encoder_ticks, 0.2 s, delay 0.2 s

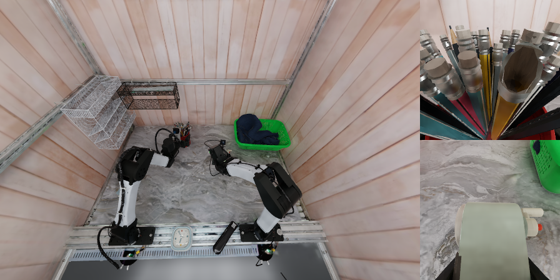R joints 34 98 56 -5 27 31, 391 -138 81, 71 -6 -71, -11 -99 -3, 58. L joints -19 132 69 60 0 -1, 569 115 94, 94 -32 -10, -32 -95 0, 89. Camera -46 -59 799, 62 -1 -78, -2 -100 0
2432,3159,2685,1987,2355,2401,58,1831,3553,2839,2732,2047,2041,89

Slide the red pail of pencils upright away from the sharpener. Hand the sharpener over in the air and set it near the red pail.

2436,3110,2647,2107,2263,2315,17,1895,3491,2765,2818,2046,2042,49
